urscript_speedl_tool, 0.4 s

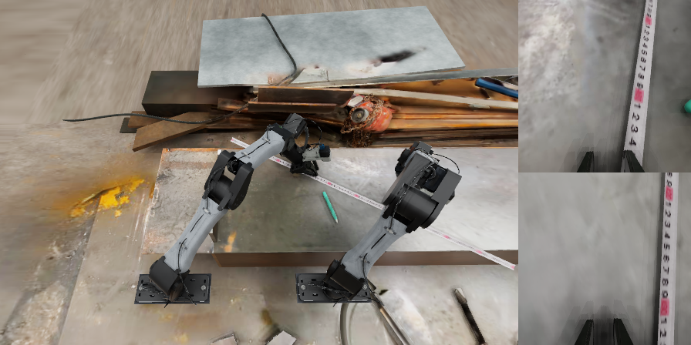R 525 855 351, 47 84 -28, -37 -10 -92, 16. L 208 856 484, 72 65 -24, -26 -7 -96, 23. Camera 871, 1 87 49, 100 -1 0

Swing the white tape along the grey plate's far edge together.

speedl(in_tool([0.002, 0.051, -0.019, 0.01, 0.02, 0.12]), a=5) # right
rq_move(107) # right
speedl(in_tool([-0.048, 0.010, -0.066, -0.11, -0.04, 0.11]), a=5) # left
rq_move(138) # left
